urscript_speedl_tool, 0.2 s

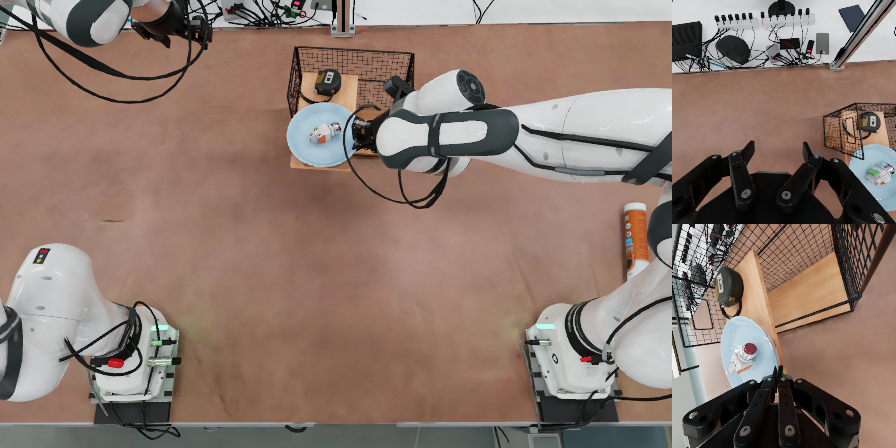R 41 852 518, -51 84 19, 79 54 -29, 4. L -334 682 672, 3 94 34, 100 0 -8, 80. Camera 1038, -1 94 35, 100 1 0

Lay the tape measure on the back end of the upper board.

speedl(in_tool([0.000, -0.001, 0.003, 0.00, 0.00, 0.00]), a=5) # right
rq_move(248) # right
speedl(in_tool([0.000, 0.000, 0.000, 0.00, 0.00, 0.00]), a=5) # left
rq_move(26) # left
